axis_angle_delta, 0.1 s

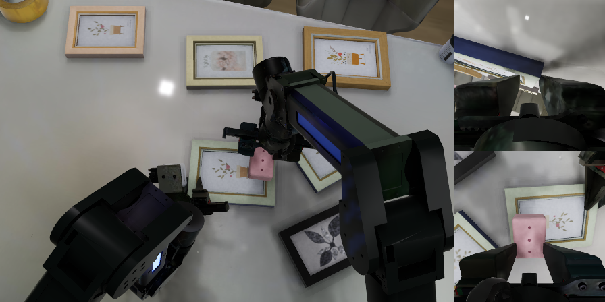R 434 -107 76, 0 9 -100, 9 99 9, 35. L 393 25 17, 82 -17 -55, 1 96 -29, 24. Camera 153 -13 846, 35 -3 -94, 2 -100 4

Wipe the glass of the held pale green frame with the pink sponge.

right position: 0.1 -0.2 0.0; rotation: -0.55 0.34 0.76 0.2; gripper: 2.4
left position: 0.2 0.7 0.0; rotation: 0.46 -0.10 0.88 1.7; gripper: 0.0
